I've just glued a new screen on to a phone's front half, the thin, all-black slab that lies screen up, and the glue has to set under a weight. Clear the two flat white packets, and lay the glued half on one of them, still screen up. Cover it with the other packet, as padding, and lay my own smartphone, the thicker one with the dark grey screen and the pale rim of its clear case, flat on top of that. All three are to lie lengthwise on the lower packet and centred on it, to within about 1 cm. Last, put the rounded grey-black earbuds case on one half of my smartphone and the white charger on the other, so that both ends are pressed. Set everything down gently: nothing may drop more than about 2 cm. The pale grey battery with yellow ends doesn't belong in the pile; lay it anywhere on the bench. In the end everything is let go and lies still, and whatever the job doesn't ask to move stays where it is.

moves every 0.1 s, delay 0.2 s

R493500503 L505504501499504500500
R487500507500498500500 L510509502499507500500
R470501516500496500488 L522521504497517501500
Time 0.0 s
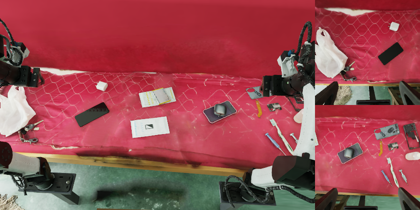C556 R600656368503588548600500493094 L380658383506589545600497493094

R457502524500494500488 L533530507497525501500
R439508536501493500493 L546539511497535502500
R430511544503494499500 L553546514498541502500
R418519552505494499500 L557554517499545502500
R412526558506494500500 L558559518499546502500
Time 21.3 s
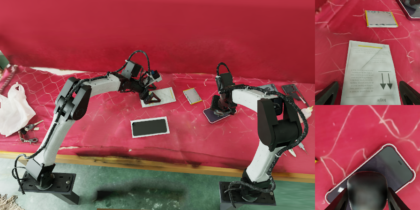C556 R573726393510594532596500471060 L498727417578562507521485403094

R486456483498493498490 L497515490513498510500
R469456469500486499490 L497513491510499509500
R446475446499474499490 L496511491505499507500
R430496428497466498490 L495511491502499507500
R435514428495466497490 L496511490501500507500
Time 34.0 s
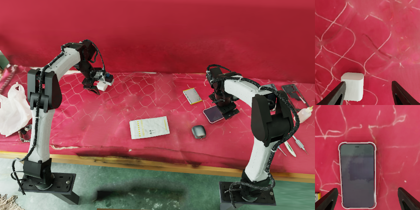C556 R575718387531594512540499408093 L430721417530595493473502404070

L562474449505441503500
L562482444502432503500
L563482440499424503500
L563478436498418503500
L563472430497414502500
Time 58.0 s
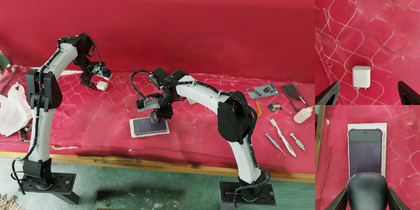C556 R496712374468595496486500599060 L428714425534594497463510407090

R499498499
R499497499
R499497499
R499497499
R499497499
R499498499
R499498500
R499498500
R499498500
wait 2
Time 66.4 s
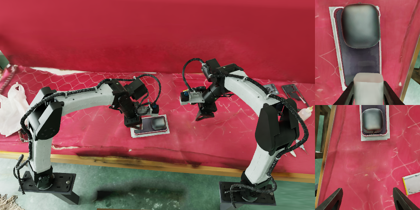C556 R537700372460591495490501600078 L478715368528596497508494400042

L503489506505498497490
L503489506505498497490
L503489506505498497490
L504492507505497497490
L505496507506497498490
L507502508506496499490
L508508509506495500490
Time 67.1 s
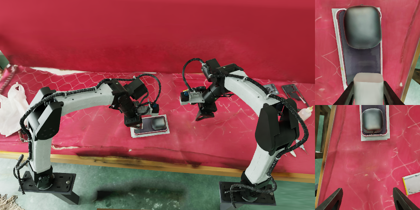C556 R537700372460591495490501600078 L479715369529596498509496400042

L508513508505496500490
L508519507505496501490
L505522505504497501490
L504522505503497501490
L503517504502498501490
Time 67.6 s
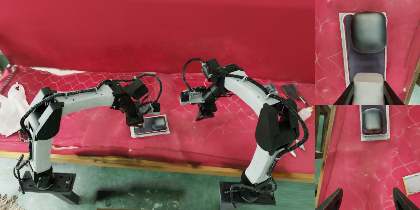C556 R537700372460591495490501600078 L480717370529596502511499401041

L505512505503498501490
L504510505503498501521
L504510504502498501521
L503510504502499501516
L503510503
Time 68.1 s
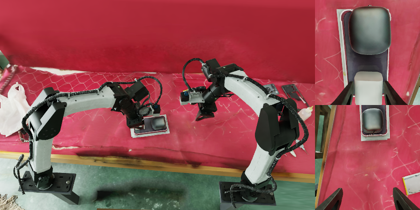C556 R537700372460591495490501600078 L480719370529596503512499401061

L503510503
L503510503
L503509503
L503509503
L502493503
L502476503
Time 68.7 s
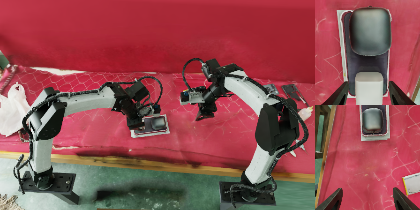C556 R537700372460591495490501600078 L480719370529596503512499401062

L501456502
L499440502
L487447498501499499500
L475457494500499497500
L464473490499499496500
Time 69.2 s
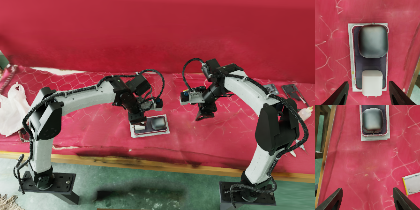C556 R537700372460591495490501600078 L483706372532595505512502401062

L460483491499499494500
L467490494499500494500
L478492496500502493500
L494489500502503492500
L501489501503503493500
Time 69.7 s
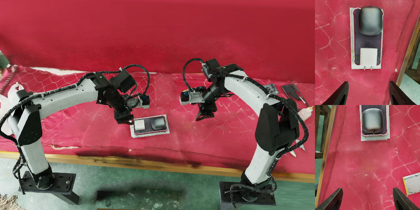C556 R537700372460591495490501600078 L469703369533594503515498401062

L504488502503502493500
L503488502503502494500
L502488502503502495500
L501488502503502495500
L501488502503501495500
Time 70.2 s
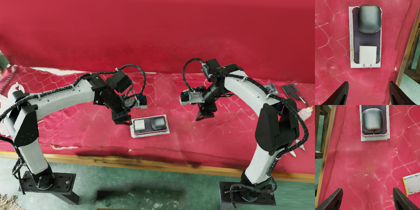C556 R537700372460591495490501600078 L469703369535594502514497401062

L501488502503501495500
L501488502503501495500
L501488502503501495500
L501488502503501496500
L501489502503501496500
L501489502503501496500
L501489502503501496500
L501489502503501496500
L501489502503501496500
L501490502502501496500
L500493502502501497500
L500498501
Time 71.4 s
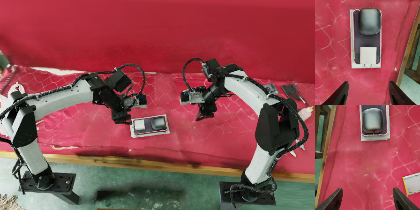C556 R537700372460591495490501600078 L469701369538593504514499401062

hold
hold
hold
hold
hold
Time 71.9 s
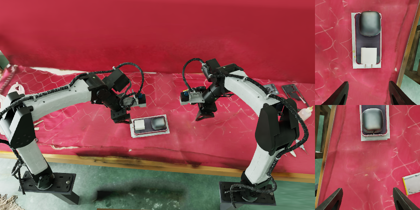C556 R537700372460591495490501600078 L469700369538592505513499401062

hold
hold
hold
hold
hold
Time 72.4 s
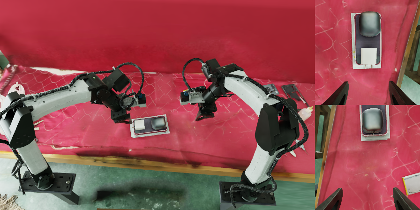C556 R537700372460591495490501600078 L469700369539592504513499401062

hold
hold
hold
hold
hold
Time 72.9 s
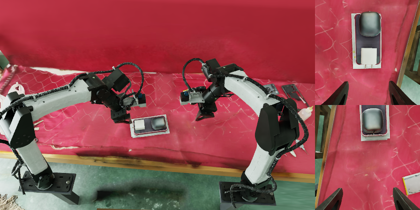C556 R537700372460591495490501600078 L469700369539592505513499401062

done
